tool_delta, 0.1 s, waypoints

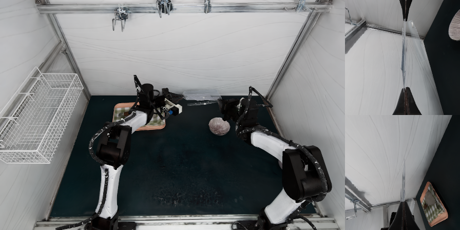R 227 649 632, -40 19 90, 1 98 -20, 1. L 44 660 671, 93 5 35, 2 98 -20, 1. Camera 886, 0 77 64, 100 0 0

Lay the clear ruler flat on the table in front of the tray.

R499499500459501513499 L503518500488502458499
